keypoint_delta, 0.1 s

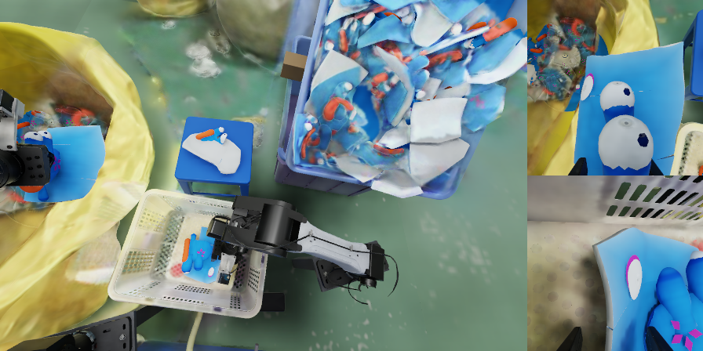R -60 845 0, -38 82 -42, -92 -32 21, 48. L -395 414 184, -28 79 55, 96 25 13, 40. Camera 1194, 11 92 38, 99 -12 0

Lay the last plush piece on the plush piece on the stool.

R500502499506503499497501501 L500500500462490495538510505
